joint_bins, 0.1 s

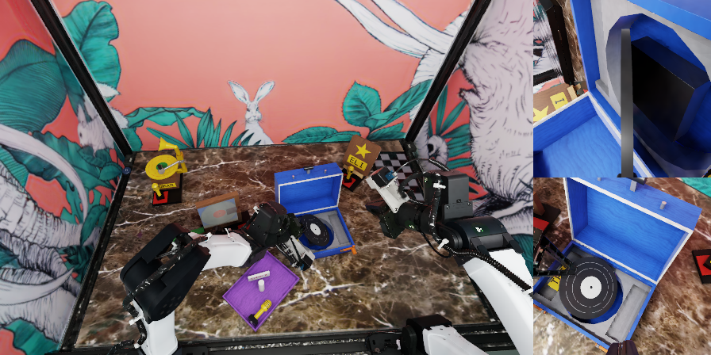R joints 6 54 57 -45 -21 -24, 269 -211 254, 65 43 -63, 61 -79 9, 0. L joints -45 108 53 22 10 109, 322 -69 78, 45 -72 -53, -9 55 -83, 4. Camera -86 54 827, 63 -3 -78, -6 -100 -1

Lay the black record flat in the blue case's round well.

128 128 128 128 128 128 0 128 129 131 126 128 128 0
